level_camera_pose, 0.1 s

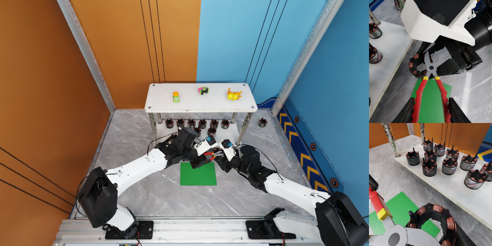R 162 734 430, -62 44 65, 72 0 69, 49. L 99 685 390, 72 65 25, 33 0 -95, 46. Camera 874, 0 76 66, 100 0 0
R540683357438544565572500569049 L525671348572565525533500405046

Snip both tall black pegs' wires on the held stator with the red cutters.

R540683357438544565572500569006 L526671348571565526534500406045
